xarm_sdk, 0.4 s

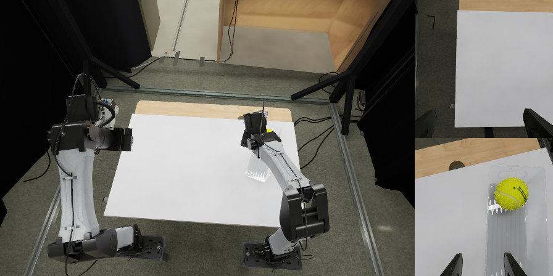R 409 -180 131, 54 -13 -83, -24 -97 0, 45. L 278 293 304, 47 -1 -88, 1 -100 1, 92. Camera -80 -20 962, 50 3 -86, 7 -100 0
right.set_servo_cartesian([408.7, -180.4, 130.7, -179.7, -33.7, -13.9])
right.set_gripper_position(412)
left.set_servo_cartesian([278.3, 293.2, 304.2, 179.2, -28.1, 0.9])
left.set_gripper_position(850)

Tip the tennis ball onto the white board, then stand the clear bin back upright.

right.set_servo_cartesian([414.6, -178.4, 113.8, -180.2, -34.6, -16.3])
right.set_gripper_position(403)
